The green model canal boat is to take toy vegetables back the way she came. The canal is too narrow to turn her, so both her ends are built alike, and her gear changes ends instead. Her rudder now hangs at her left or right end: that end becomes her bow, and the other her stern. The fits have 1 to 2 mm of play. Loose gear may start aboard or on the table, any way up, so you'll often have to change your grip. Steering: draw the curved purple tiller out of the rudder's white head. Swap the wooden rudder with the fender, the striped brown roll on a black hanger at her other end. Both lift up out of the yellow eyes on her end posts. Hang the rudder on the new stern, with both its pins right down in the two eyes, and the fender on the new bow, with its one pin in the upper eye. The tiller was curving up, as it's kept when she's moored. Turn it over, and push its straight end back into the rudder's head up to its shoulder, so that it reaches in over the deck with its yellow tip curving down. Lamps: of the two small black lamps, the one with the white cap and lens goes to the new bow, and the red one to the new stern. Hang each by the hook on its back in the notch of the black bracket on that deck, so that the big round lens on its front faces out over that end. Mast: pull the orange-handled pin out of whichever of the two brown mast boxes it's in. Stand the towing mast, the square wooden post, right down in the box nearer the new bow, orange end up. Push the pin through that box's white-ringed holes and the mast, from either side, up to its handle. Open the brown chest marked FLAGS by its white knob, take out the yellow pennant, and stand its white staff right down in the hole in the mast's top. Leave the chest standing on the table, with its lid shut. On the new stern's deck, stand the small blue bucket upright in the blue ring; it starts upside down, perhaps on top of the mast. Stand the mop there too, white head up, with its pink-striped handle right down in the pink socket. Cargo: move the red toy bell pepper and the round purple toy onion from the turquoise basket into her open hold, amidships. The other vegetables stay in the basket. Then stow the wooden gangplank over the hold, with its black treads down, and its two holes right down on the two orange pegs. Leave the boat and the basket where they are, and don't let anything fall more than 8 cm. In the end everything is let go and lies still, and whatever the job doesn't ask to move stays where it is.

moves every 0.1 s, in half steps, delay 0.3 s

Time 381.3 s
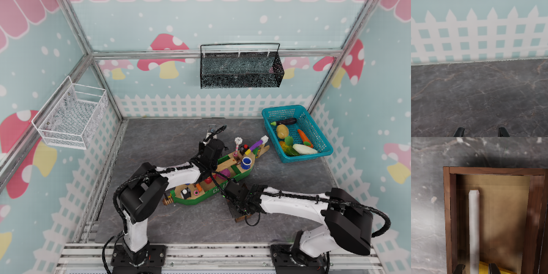C551 R534715323492597523594500535017 L507679395504529596600503494024

R499522502
R498520503
R498514503
R497508501
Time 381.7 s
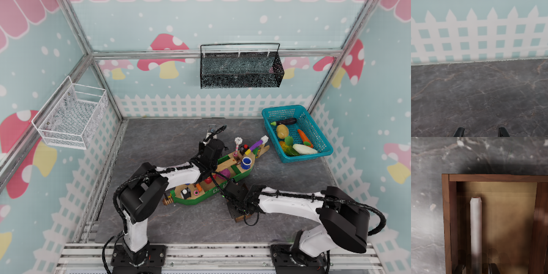C551 R534718324491597523594501534017 L507679395504529596600503494024

R497504501498496503500
R498504499498496503500
R498504499
R498504499
